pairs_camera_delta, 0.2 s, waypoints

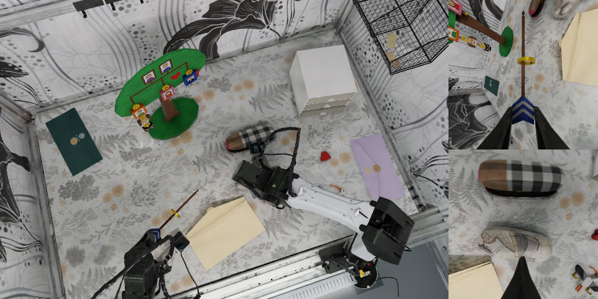R 119 84 1049, 1 -11 99, 95 -30 -4, 0. L -182 228 893, -2 -47 88, 59 71 39, 31. Camera 1112, 0 -28 -96

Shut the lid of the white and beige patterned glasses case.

R: position x=+9 y=-15 z=-10 rotation rx=+5.2 ry=+2.2 rz=-13.7 | L: position x=+0 y=+0 z=+0 rotation rx=+0.0 ry=+0.1 rz=+0.0 grip=-31
